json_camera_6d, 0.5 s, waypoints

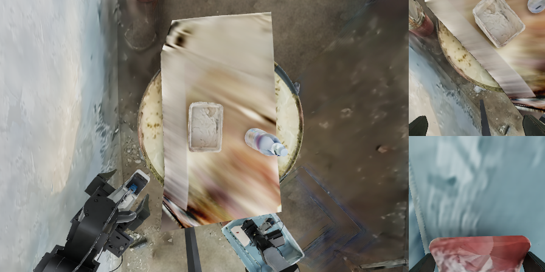R 235 471 1442, -11 -7 99, 61 78 12, 86. L -174 118 665, 24 -45 86, 75 65 14, 92. Camera 1850, 10 8 -99
{"right": {"position": [0.235, 0.471, 1.442], "rotation": [0.785, -0.618, 0.048, 0.609, 0.783, 0.123], "gripper": 0.086}, "left": {"position": [-0.174, 0.118, 0.665], "rotation": [0.620, -0.609, -0.494, 0.747, 0.650, 0.137], "gripper": 0.092}}

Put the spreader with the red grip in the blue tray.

{"right": {"position": [0.232, 0.471, 1.448], "rotation": [0.782, -0.622, 0.044, 0.612, 0.780, 0.131], "gripper": 0.045}, "left": {"position": [-0.174, 0.118, 0.664], "rotation": [0.620, -0.608, -0.495, 0.747, 0.650, 0.137], "gripper": 0.092}}
